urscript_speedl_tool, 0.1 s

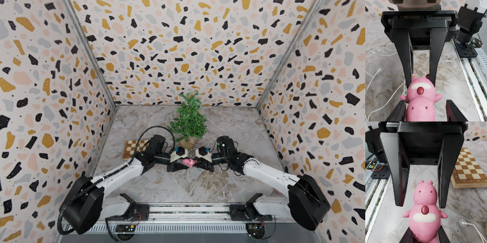R 84 715 323, -91 42 -1, -1 2 100, 27. L 43 703 317, 93 37 -2, -1 -1 -100, 42. Camera 873, 3 77 64, 100 -4 0

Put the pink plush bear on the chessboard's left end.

speedl(in_tool([-0.001, 0.004, -0.002, -0.03, -0.01, 0.00]), a=5) # right
rq_move(210) # right
speedl(in_tool([-0.002, 0.005, -0.002, -0.05, -0.03, -0.03]), a=5) # left
rq_move(255) # left
